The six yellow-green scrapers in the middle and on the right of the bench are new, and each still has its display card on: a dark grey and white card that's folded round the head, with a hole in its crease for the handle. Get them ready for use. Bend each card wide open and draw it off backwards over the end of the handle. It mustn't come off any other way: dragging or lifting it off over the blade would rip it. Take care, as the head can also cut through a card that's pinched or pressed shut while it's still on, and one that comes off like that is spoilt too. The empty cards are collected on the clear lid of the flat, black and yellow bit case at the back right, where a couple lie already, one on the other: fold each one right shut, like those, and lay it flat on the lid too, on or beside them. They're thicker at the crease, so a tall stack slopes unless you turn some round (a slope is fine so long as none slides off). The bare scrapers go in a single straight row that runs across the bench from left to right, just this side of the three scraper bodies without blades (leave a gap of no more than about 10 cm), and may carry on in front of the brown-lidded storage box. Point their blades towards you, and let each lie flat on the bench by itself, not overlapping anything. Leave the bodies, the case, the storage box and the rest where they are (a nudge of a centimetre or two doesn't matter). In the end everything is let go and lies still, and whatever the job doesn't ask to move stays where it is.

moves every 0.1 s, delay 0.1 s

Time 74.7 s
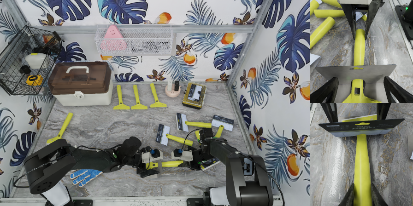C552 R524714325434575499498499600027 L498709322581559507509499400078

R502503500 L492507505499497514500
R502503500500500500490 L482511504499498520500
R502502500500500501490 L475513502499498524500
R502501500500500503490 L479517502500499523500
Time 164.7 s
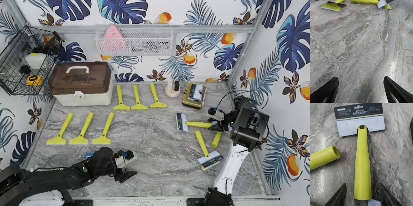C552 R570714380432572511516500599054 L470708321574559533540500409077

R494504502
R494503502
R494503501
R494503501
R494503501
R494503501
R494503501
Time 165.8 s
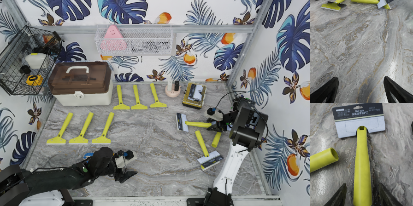C552 R568715380431571511517501599054 L470708321574559533540500409077

hold
hold
R500500500500500501460
R500500500500500501460
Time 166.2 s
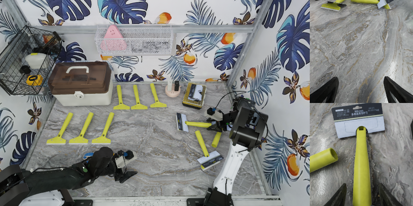C552 R568715380431571512517500599036 L470708321574559533540500409077

R500500500500500500465
R500500500500500500474
R501500500500500500474
R501500500500500500474
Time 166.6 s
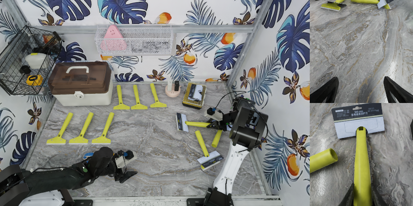C552 R568715380430571512517501598027 L470708321574559533540500409077

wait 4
R500498500
R500496500
R498485500
R497473500
R494456499
R492439499
R483432489502497498490
R474429478502494498490
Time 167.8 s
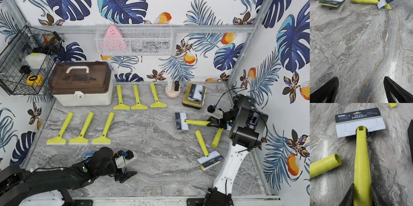C552 R566707380430571510517502599027 L470708321574559533540500409077

R468443467502492497490
R465461460500491498490
R466476457499491498490
R479484471500493497490
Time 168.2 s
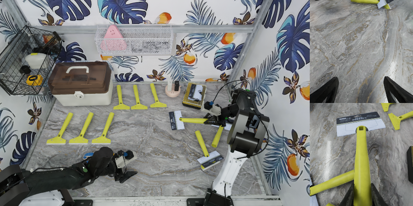C552 R557695372430571506511502599027 L470708321574559533540500409077

R481487473502493496490
R479487472504492495490
R473489464504490495490
R481487476506492495490
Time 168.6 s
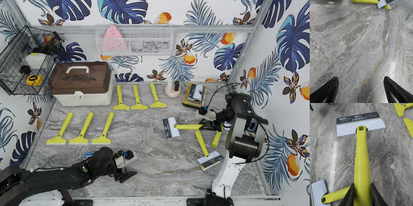C552 R548693361429571498503506600027 L470708321574559533540500409077

R482490478507492495490
R481494476506492494490
R475497468505491494490
R481494477506493495490
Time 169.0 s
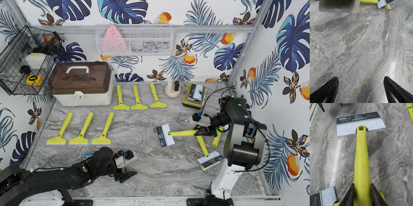C552 R541693354431572494496504600027 L470708321574559533540500409077

R483496479506494495490
R482501479506494495490
R477506472504493495490
R477514474505493495490
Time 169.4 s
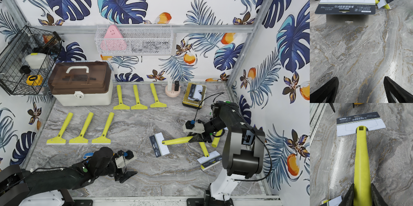C552 R534694345433573489488503599027 L470708321574559533540500408077

R481521480506495496490
R490519490506497496490
R495522500506499496490
R499522507507500497490
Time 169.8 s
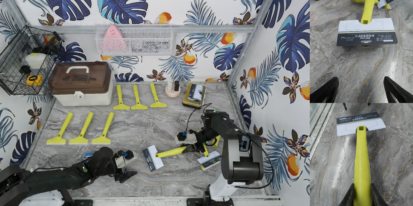C552 R527701336434574484481505598027 L470708321574559533540500408077

R500524506506500497490
R501518505505500497490
R500516506505500497490
R500514506505500498490
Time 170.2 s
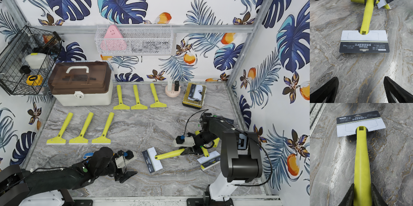C552 R526707336435575486481502598027 L470708321574559533540500408077

R500515504503500498490
R500513503503500498490
R500511503503500498490
R500508503503500498490
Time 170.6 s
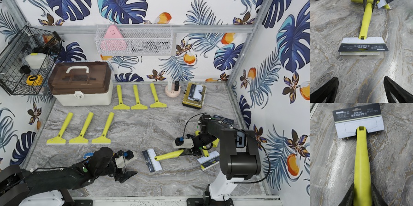C552 R526712337435575487482501598027 L470708321574559533540500408077

R500509502503500498490
R499509502503500498490
R499508501502500498490
R501506502502499497490
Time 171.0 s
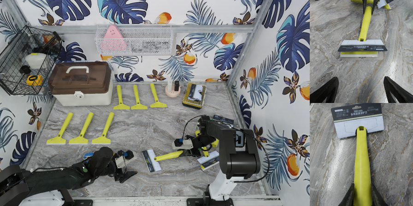C552 R525714337434574488482501598027 L470708321574559533540500408077

R502505503503499497490
R503505503503499496490
R504504503503499496490
R504504503503499496490
R504504503503499496490
R504504502503499496490
R504504503503499496490
R504504503503499496490
R504504502503499496490
R504504502503499496490
R504504502503499496490
R504504502503499496490
R504504502503499496490
R504504502503499496490
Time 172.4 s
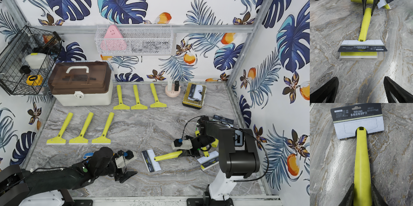C552 R524714337434574487482501598027 L470708321574559533540500408077

R504503503502499496490
R503502503502499497490
R504502503502499497490
R504502503502499497490
R504502503502499497490
R504502503502500497490
R504502503502500497490
R504502503502500497490
R504502503502499497490
R504502503502499497490
R503502502502499497490 L506505501
R502502502502500497490 L511510503
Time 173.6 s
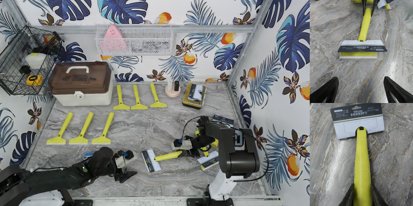C552 R524714337434574487482501598027 L470708321574558533540500408077

R501502501502500497490 L521517507
R501502501502500497490 L527519511500500500500
R501502501502499497490 L530511514
R502501501503499497490 L530502516503499496500
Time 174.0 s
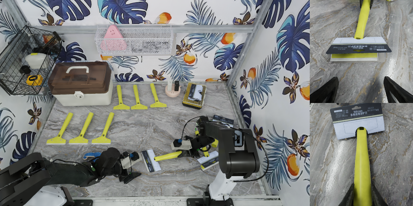C552 R524715337434574487482501598027 L475715322573562529538499408077

R502501501503499497490 L527494514503498496500
R503501501502499497490 L524494512502498497500
R503501501502499497490 L519491509
R503501502502499497490 L515489507
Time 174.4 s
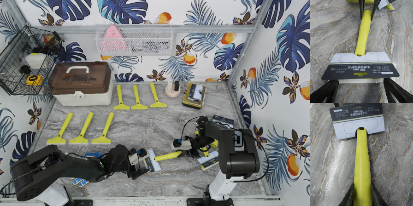C552 R523715337434574488482500598027 L484713326575558531538500407077

R503501501502499497490 L515490507
R503501501502499497490 L517492507498498503500
R503501501502499497490 L520498508498498503500
R503501501502500497490 L522505508498498503500
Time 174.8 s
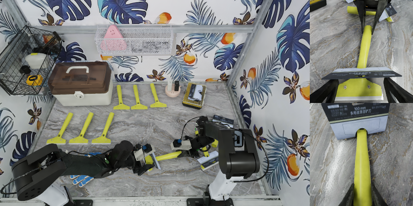C552 R523715337434574488482500598027 L492706330577555532538501407077

R503501501502500497490 L521514507497498504500
R503501502502500497490 L519517507497498505500
R503502502 L514515505497498505500
R503502502 L510514504497498505500
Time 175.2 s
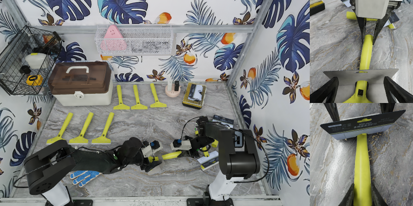C552 R523714337434574488482500598027 L499707333577556532538501407077

R503502502 L496516498495498511500
R503502502 L485519494493498517500
R503501502501499499490 L476523490491498523500
R503500502500500500490 L471524488490499526500
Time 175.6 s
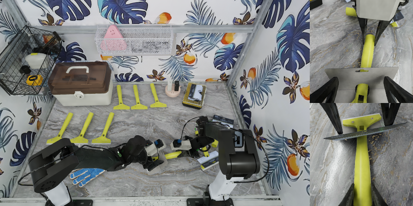C552 R523714336434574488482500598027 L500709333572563530539500408077

R503500501500500501490 L475526489491499524500
R502499501499500503490 L480531491492500522500
R500499501499500503490 L484534492494500519500
R498499500499499503490 L487538493494500518500
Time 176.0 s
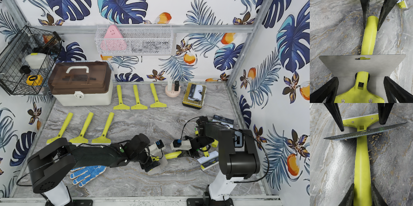C552 R523714337434574488482500598027 L496712332560576525539499408078

R494499499499499503490 L489533493496500514500
R490499499499500503490 L491523495498500509500
R487499498499500503490 L492517496499502504500
R483499498499500503490 L492516496500505501500
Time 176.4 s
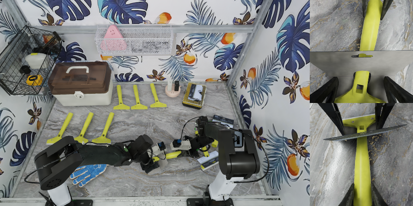C552 R522715336434574488482500598027 L496717332555581523539500408078

R487498498 L493516495500504501500
R488498498 L494514493500507498500
R488497498 L494512493500509497500
R487496498 L494510493500510495500
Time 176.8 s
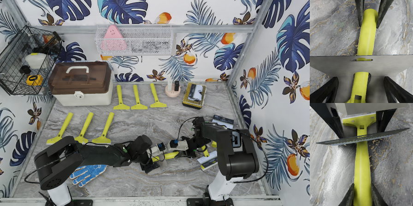C552 R519715336434574487482501598027 L496717331558578523535501406078

R487496498 L494509493500511495500
R487496497499501503490 L495508493500511494500
R486496497499500503490 L496506493501512493500
R488496497499500503490 L497506493500510495500
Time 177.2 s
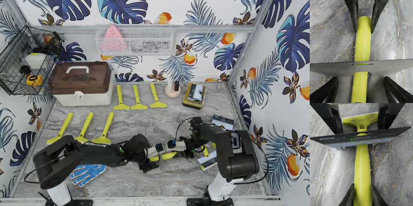C552 R517715336435575488482500598027 L495717332565573519527500404078

R490496497499500504490 L498506493500507497500
R492497497498500504490 L499506493499505498500
R493497497498500504490 L499506493499504499500
R493497497498500504490 L500506493499503499500
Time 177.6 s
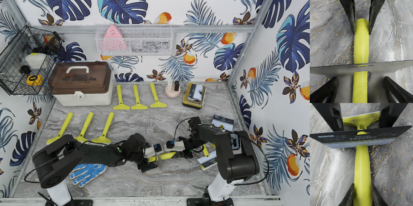C552 R516715336435575488482500598027 L495717332568571517523501403078

R494497497498500504490 L500506493499503499500
R494497497498500504490 L499506494499503499500
R494497497498500504490 L499506494499503499500
R494497497498500504490 L499506494499503499500
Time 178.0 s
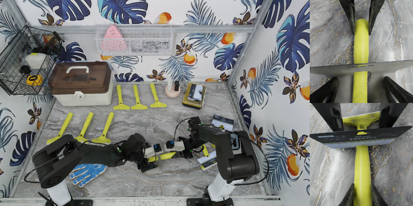C552 R516715336435575488482500598027 L495717332568571517523501403078

R494497497498500504490 L499506494499503499500
R494497497498500504490 L499506494498503500500
R494497497498500504490 L499506493498503500500
R495497497498500504490 L500506493498503500500
R495497497498500504490 L499506493498503500500
R495497497498500504490 L499506494498503500500
R495496497498500504490 L499506494498503500500
R495496497498500504490 L499506494498503500500
R495496498498500503490 L500506493498503500500
R495496498498500503490 L500506493498503500500
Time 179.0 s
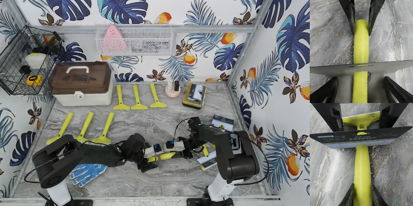C552 R516715336435575488482500598027 L495717332569571517523501403078

R495496498498500503490 L500506493498503500500
R495496498498500503490 L499506494498503500500
R495496498498500503490 L499506494498503500500
R496497498499500503490 L499506495
R496497498499500503490 L499506495
R497497498499500503490 L499506495
R497497499499500503490 L499506495
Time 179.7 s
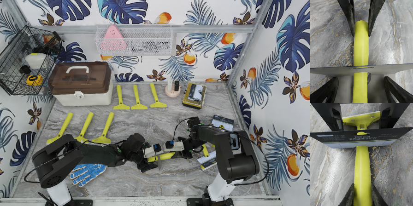C552 R515715335435575488482500598027 L495717332569571516522501403078

R497497498499500503490 L499506495
R497497498499500503490 L499506495
R497497498499500503490 L499506495
R497497498499500503490 L499506495
R497497498499500503490 L499506496
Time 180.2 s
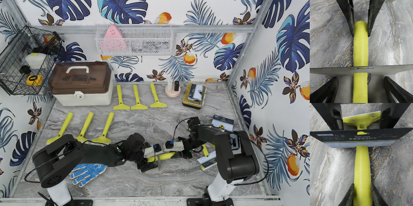C552 R515715335435575488482500598027 L495717332570570516521501402078

R497497499499500503490 L499506496
R497497499499500503490 L498506496
R497497499499500503490 L498506496499500501460
R497497499499500503490 L498506496499500501460
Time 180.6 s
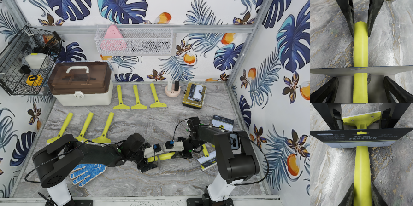C552 R515715335435575488482500598027 L495717332570570516521501402069

R498497499499500503490 L498506495498500502460
R498497499499500503490 L498506495498500502461
R498497499499500503490 L498506495498500503470
R498497499499500503490 L497506495498500503477
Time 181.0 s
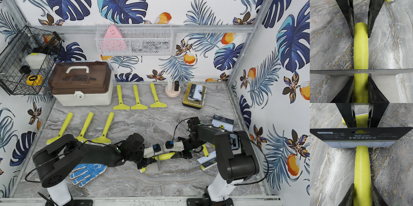C552 R515715335435575488482500598027 L495717332571569516521501402023

R498497499499500503490 L497506496498500503477
R498497499499500503490 L497506496498500503477
R498497499 L498506496498500503490
R498497499 L497506495498500503490
R498497499 L497506495498500503490
R497497499 L497506496498500503490
R497497499 L498506496498500503490
R497497499 L497506496498500503490
R498497499 L497506496498500503490
R498497499 L497506496498500503490
R498497499 L497506495498500503490
R497497499 L497506496498500503490
R497497499 L497506496498500503490
R498497499 L498506496498500503490
R498497500 L498506496498500503490
R498497500 L497506496498500503490
R498497499 L497506496498500503490
R498497499 L497506496498500503490
R498497500 L498506496498500503490
R498497500 L497506496498500503490
R498497500 L497506496498500503490
R498497500 L497506496498500503490
R498497500 L497506496498500503490
R498497500 L497506496498500503490
R498497500 L497506496498500503490
R498497500 L497506496499500503490
R498497500 L497506496
R498497500500500501524 L497506497
R498497500500500501524 L497506497
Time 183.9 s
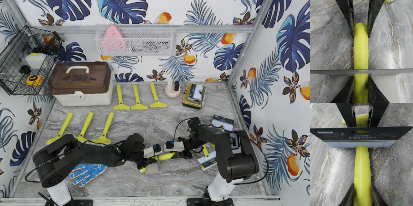C552 R515715335434574487482501598028 L495717331571569515521500402023

R498497500500500501521 L497506497
R505505503502500495500 L497506498499499503490
R509509504503500491500 L496506498499499503490
R511511504503500489500 L496505498499499503490
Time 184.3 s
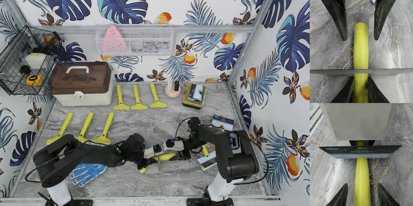C552 R512711334426565485482502598050 L496717331571569515520501402023

R512512504503500488500 L496505499499499503490
R512513504503500488500 L496505499499499503490
R514511505503500488500 L496505499499499503490
R516509505503500488500 L496505499499499503490
R524500507504500487500 L496503499499499503490
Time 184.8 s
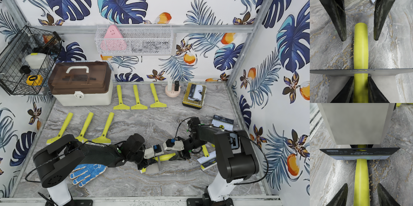C552 R512711334425565485482502598050 L496717331571569515520500402023

R531492507504500487500 L496500499499499502490
R532480505507504489500 L495488499
R528473499509507489500 L495477500
R518467490511512491500 L495460501499498501490
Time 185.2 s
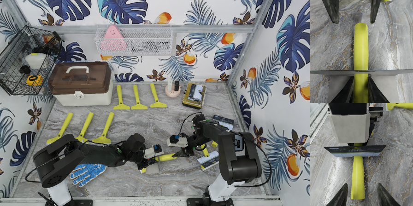C552 R516704336424565490486499599050 L495716330570570514520500402023

R510466486511517493500 L496445504501497500490
R506469484509522494500 L497433516504491496490
R504470489508525495500 L498425527506486493490
R502472497509527495500 L492437537507479493490
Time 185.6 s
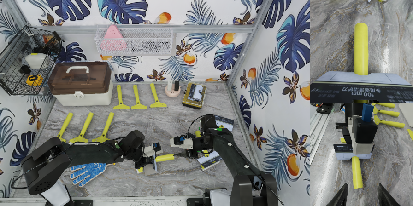C552 R515686329421560511500482598050 L493706329566574512522496402023

R501475503509530496500 L485451543507473493490
R497485515510533496500 L480463549507469494490
R493492527511537496500 L479465552508467493490
R489495540513541498500 L479460553509466492490
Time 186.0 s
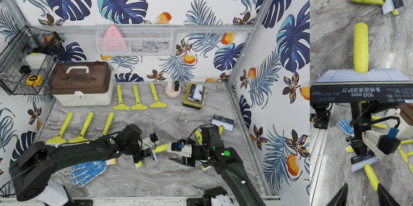C552 R508676321420554525512475596050 L488700336560576526542497409023

R488492551515545500500 L479454553510466491490
R500489554516542501500 L486454544510473491490
R502480557519544504500 L490452541510477490490
R502477556520543505500 L493452537511481490490
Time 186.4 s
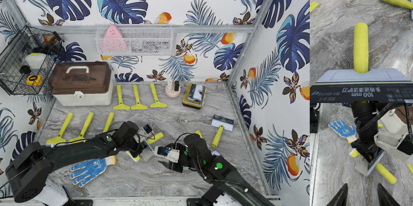C552 R501678323426554541529471591050 L482698344551577539562499421023

R498477548520538505500 L494453534511483490490
R502478549519536506500 L496456530511486490490
R507477549518534507500 L498457526511489490490
R508477545517531507500 L500459523511491490490
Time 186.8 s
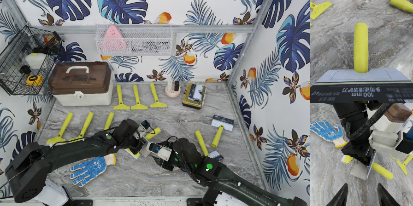C552 R494678327432552552539466585050 L480697346547577543568499426023

R508476540517528507500 L501458523511493490490
R509476536516526507500 L502458523511493490490
R510478535514524507500 L502458523511493489490
R511479534513522507500 L502458522512494489490
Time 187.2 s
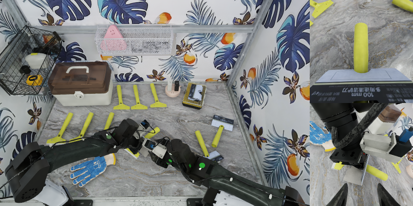C552 R491678331437548561547462579050 L480697347546577543569499427023

R511481533512520506500 L502459522511494489490
R513481530512519506500 L502459522512494490490
R514480528512519506500 L502459522511494490490
R515479526512518506500 L503459521511494490490
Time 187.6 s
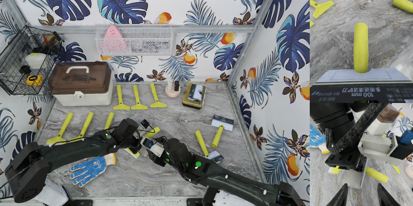C552 R490678333437547562549462579050 L480697347546577544569499428023

R516480525511518505500 L503459521511494490490
R517482525510518504500 L503459521512494489490
R517483524510518504500 L503459521512494489490
R517483524510518504500 L503459521512494489490
R517483524510518504500 L503460521512494489490
R517483524510518504500 L503460521511494490490
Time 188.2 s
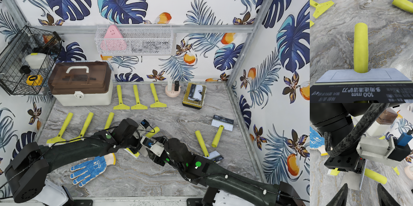C552 R489677333437546562549461578050 L480696347546577544569500428023

R517483524510518504500 L503463520511495490490
R517484523510518504500 L504469518509495491490
R516485521509516503500 L504470518509496492490
R514487518508514502500 L504471517509496492490
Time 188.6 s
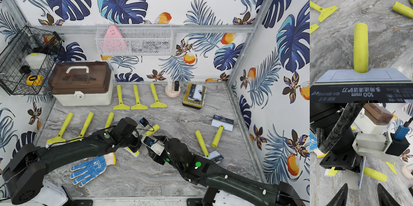C552 R490676335438543566553461575050 L479694348547575546570500429023

R513488516507513501500 L504470517509496492490
R513489515506512501500 L504471517509496492490
R513490515506512501500 L504470517509496492490
R512490514506512501500 L504471517509496492490
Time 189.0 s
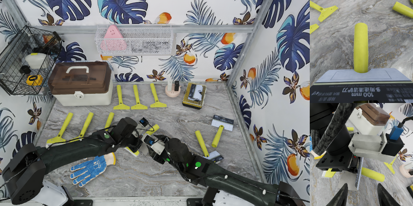C552 R490676336439542568555461574050 L479694348547575546570500429023

R512490514506511500500 L504470517509496492490
R512490514506511500500 L505470517509496492490
R512490514506511500500 L505471517509496492490
R512491514506511500500 L505470517509496492490
R512490514506511500500 L505470517509496492490
R512490514506511500500 L505470517509496492490
R512490514506511500500 L505470517509496491490
R512490514506511500500 L505471516509496491490
R512490514506511500500 L505473515508497492490
R511491513506510500500 L504476513507497493490
R510492511505509500500 L504476513507497493490
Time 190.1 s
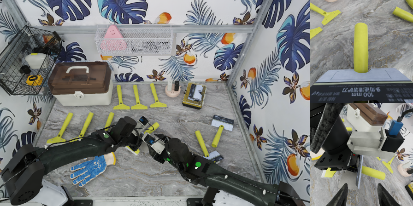C552 R491675337441540570557460572050 L480692349548573548571500430023

R509494509504507500500 L504475514507497493490
R508496507503506499500 L505471516508497492490
R507497506502506499500 L506468517509496491490
R507498505502506499500 L506468517509496491490
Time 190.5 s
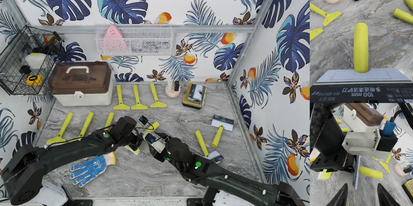C552 R492674338442539572559459569050 L480691350548573549571500430023

R506498505502505499500 L505469516509496491490
R506498505502505499500 L505472514508497492490
R506498505502505499500 L504473513508497492490
R506498505502505499500 L504475512507497493490
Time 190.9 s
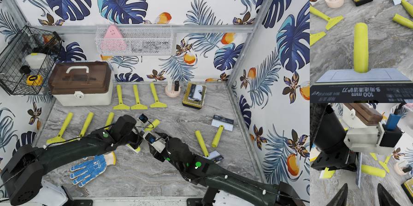C552 R492674338443539573559459569050 L480689351549571551572500431023

R506498505502505499500 L503475512507497493490
R506498505502505499500 L503476512507497493490
R506498505502505499500 L503476512507498493490
R506498505502505499500 L503477511507498493490
R506498505502505499500 L503477511507498494490
R505498504502504499500 L503477510506498494490
